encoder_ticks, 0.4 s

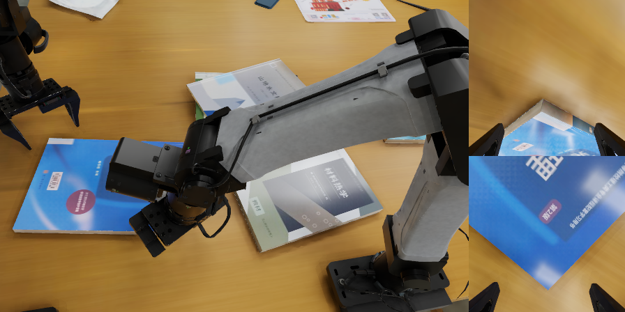R joints 72 105 65 -37 10 39, 141 33 44, 23 16 -96, 53 -85 -1, 95. L joints -4 127 96 -70 8 -35, 373 260 36, -19 -12 -97, 52 -85 1, 95. Camera -112 28 567, 58 -18 -80, -18 -98 9
2867,3247,2793,1623,2159,2490,95,2001,3489,3137,1256,2136,1651,95

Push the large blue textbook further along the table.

2865,3301,2798,1659,2162,2498,95,1992,3486,3096,1302,2131,1643,95
